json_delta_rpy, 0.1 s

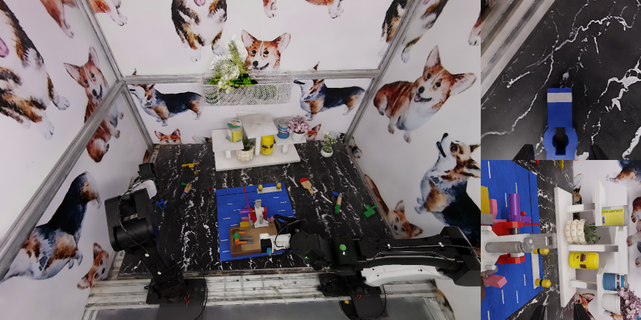R 164 -53 203, 82 44 -37, 42 -1 91, 18. L 376 454 56, 40 28 -87, 59 -81 1, 40. Camera -145 74 863, 66 -1 -75, -3 -100 -2

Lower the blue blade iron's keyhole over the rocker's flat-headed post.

{"left": {"position": {"x": -0.1, "y": 0.4, "z": 0.5}}}
